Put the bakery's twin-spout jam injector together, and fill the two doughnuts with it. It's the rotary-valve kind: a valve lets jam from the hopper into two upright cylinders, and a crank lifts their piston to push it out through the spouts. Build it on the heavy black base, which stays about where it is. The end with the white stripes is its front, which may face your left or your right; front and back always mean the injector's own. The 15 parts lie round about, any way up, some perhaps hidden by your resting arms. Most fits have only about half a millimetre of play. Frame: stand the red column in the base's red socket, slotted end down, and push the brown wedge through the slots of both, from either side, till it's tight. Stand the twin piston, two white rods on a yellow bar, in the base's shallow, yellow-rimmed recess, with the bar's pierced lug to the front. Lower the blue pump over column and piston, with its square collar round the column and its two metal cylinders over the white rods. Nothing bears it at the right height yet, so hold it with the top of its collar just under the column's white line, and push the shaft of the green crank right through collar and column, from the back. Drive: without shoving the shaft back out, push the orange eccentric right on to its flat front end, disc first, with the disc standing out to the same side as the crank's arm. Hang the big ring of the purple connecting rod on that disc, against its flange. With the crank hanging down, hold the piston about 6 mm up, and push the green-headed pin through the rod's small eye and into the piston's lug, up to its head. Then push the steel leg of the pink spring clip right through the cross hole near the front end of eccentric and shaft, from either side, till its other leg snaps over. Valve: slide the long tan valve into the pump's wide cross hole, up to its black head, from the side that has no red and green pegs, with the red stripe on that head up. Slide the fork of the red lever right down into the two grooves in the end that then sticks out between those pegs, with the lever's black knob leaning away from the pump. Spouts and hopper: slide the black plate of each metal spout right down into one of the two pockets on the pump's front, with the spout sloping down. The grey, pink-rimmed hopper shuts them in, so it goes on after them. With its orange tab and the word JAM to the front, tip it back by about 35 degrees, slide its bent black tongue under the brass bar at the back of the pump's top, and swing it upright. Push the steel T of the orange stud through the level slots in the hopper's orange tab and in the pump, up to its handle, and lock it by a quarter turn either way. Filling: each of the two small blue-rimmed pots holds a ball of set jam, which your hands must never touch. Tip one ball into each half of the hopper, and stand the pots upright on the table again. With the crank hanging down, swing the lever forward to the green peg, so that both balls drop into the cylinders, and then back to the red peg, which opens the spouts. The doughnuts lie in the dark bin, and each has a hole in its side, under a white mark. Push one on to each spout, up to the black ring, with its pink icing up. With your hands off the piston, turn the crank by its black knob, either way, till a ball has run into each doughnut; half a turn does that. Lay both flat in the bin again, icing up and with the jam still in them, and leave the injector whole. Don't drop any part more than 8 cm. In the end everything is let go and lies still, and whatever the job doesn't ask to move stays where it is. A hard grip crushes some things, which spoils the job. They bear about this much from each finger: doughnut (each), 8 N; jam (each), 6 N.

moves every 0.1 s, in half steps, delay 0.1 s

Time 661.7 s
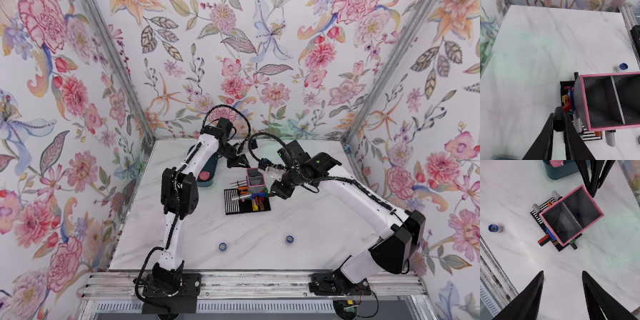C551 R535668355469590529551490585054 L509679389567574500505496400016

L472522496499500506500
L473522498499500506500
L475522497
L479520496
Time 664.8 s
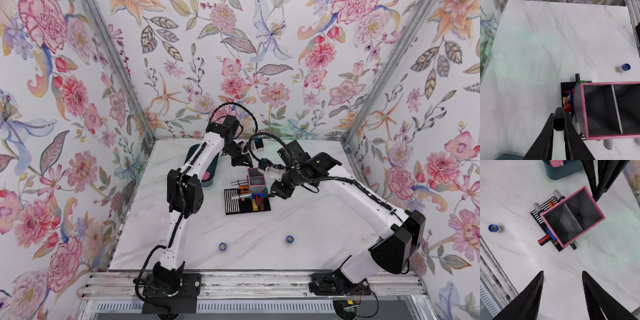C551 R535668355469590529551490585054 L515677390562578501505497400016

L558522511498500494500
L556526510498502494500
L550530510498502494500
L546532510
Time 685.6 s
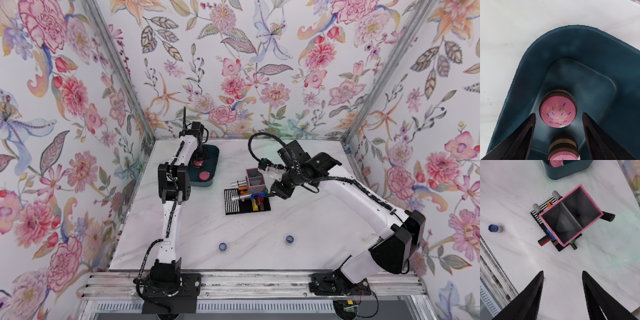C551 R535668355469590529551490585055 L448712420492597525594499534069

L494532505
L494528502
L494522502
L496516501
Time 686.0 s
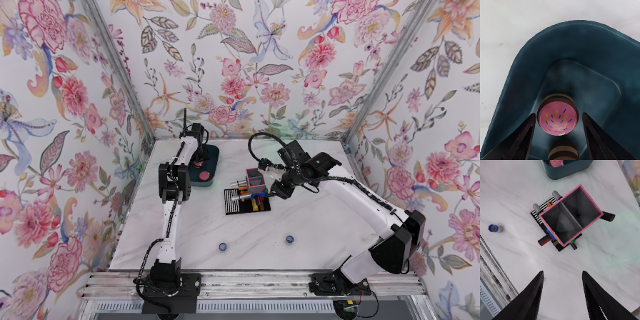C551 R535668355469590529551490585055 L448714421492597525594499534069

L497514502
L496514501
L496514501
L497512500
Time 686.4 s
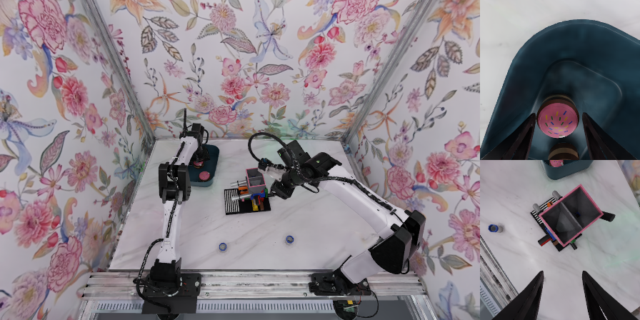C551 R535668355469590529551490585055 L448715421492597525594498534069

L499508498
hold
hold
hold
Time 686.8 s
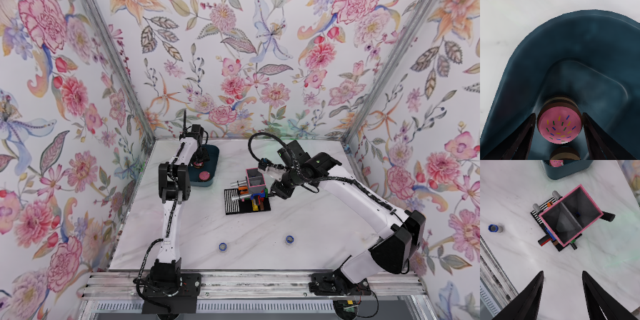C551 R535668355469590529551490585055 L447716421492597525594499535069

hold
L504498499497500500495
L506498498497500500495
L506498498497500500495
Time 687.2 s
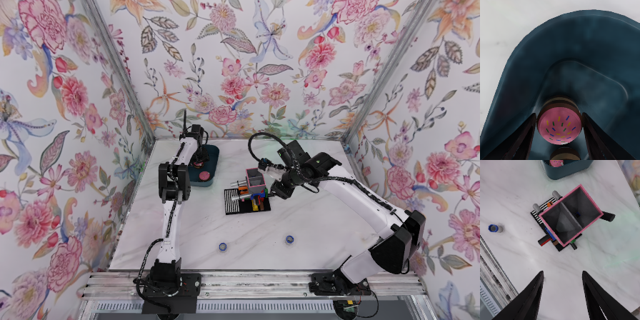C551 R535668355469590529551490585055 L447717421492597525594499534064

L506496498499500498495
L506492498500500500495
L504492499500500500495
L507492500
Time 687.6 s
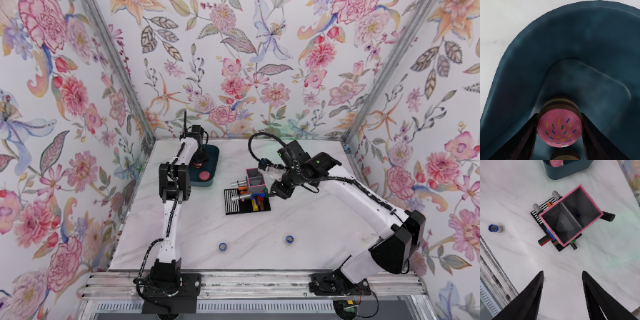C551 R535668355469590529551490585055 L447717421492597524594499534058

L503492500
L501492502
L501494502
hold
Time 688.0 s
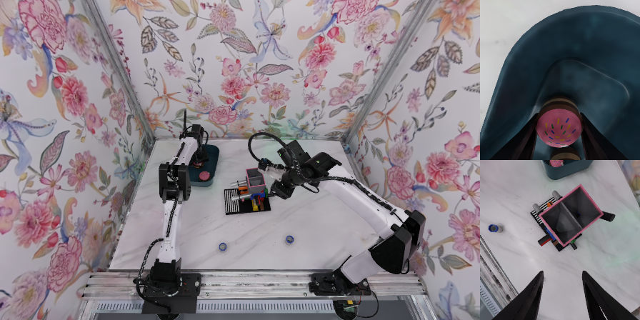C551 R535668355469590529551490585055 L447716421492597523594499534058

hold
L501484502
L501472502
L502454496
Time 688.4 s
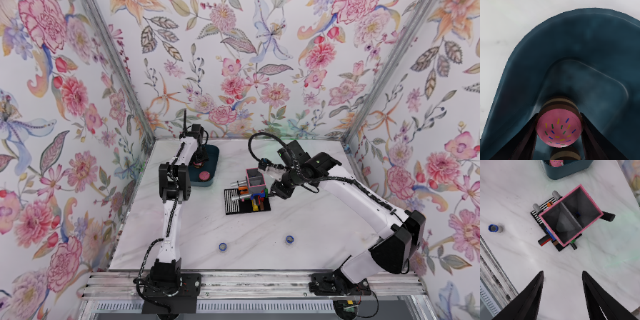C551 R535668355469590529551490585055 L447715421492597524594499534058

L503446490
L503462488
L502478489
L502496489
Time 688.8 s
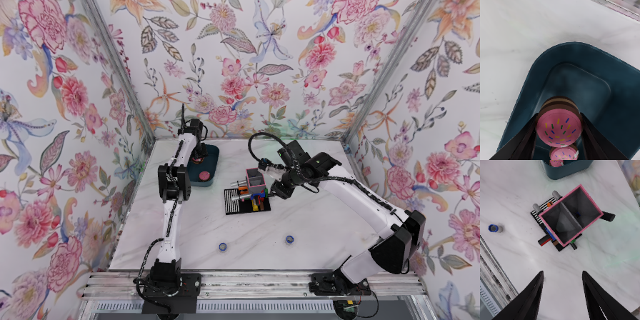C551 R535668355469590529551490585055 L447707421492596526594498534058

L502504489
L502504493
L502504496
L502504496
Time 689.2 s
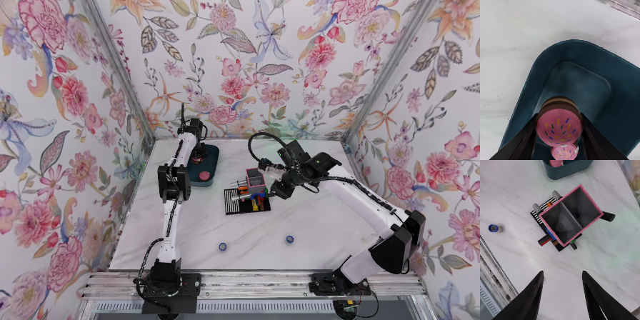C551 R535668355469590529551490585055 L448708420492597524594499534058

L502504496
L502502496
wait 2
L500494503
L500494503
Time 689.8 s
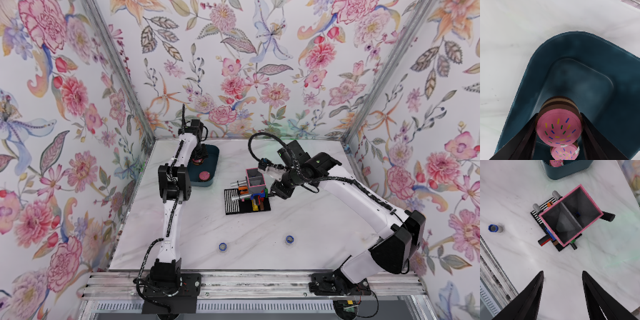C551 R535668355469590529551490585055 L448709419492597523594499534058

L500494503
R492490499503510508500 L501476479498492494500
R486482498507520515500 L506458455492484489500
R486480498508522517500 L508450454493484488500
R485474497507524520500 L510424447495482486500
R483472501509528521500 L513412437495478486500
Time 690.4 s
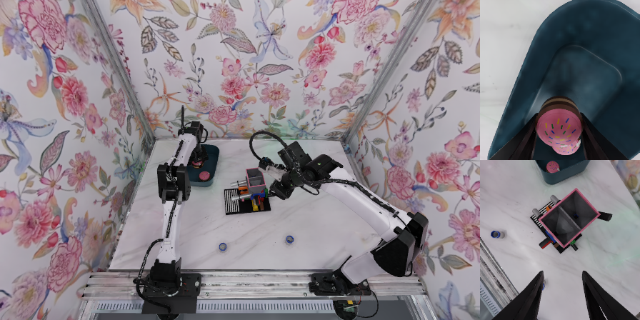C551 R533667354466588533558492581055 L448707414494598516591499541058

R481474502509530521500 L516412425491476484500
R477474500508532524500 L518420415489474486500
R476474501508532524500 L522428410486476485500
R474472502508534524500 L524434406485476487500
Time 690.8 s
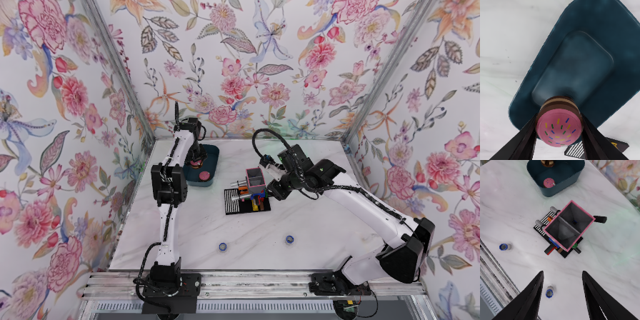C551 R530664353462584539568497573055 L450697403498599511586496552058

R482478506507526520500 L519450433489482488500
R480480507507528520500 L518454431488482491500
R479480506506530521500 L519458423487480493500
R471478502507532522500 L522454407484478492500
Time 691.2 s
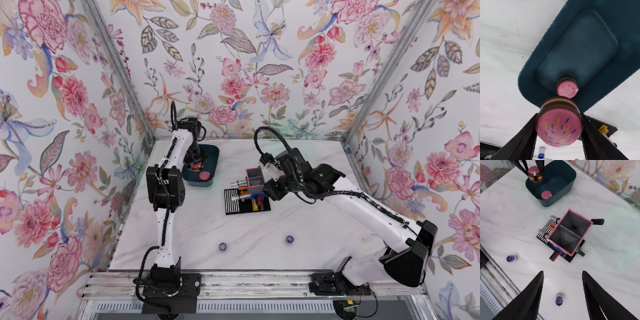C551 R526662353460580544576502565055 L453692394500600506580496560058

R478478504507526520500 L519456425488484494500
R476480505507528520500 L521458426490482497500
R472482506507530522500 L521468419487482500500
R463484501507534525500 L526476402483478501500
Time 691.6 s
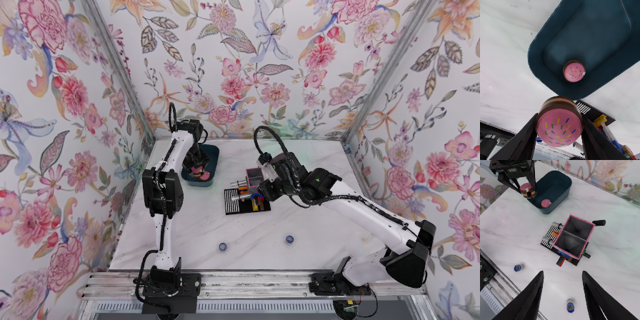C551 R522661352459577549582507556055 L456688383501600500575499566058

R472486503507528520500 L519476425488484501500
R470490507506530521500 L522488430492480506500
R463496511506534521500 L527502429494476509500
R453504508504534522500 L532514423494474512500
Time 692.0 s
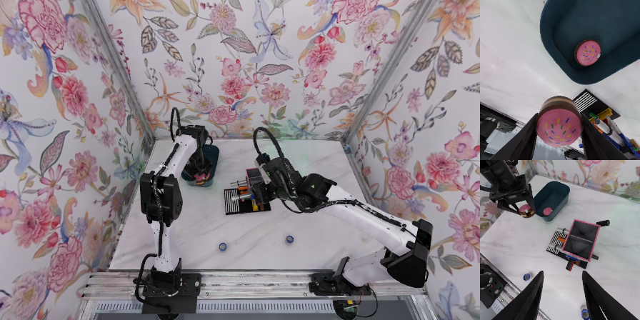C551 R517659350458572555587515547055 L461688371499600493570506572058

R436522506505540524500 L541526451503466513500
R430534508506546528500 L544536482513456513500
R447530510505540524500 L528528501516462511500
R451534515507540525500 L523526517518460507500
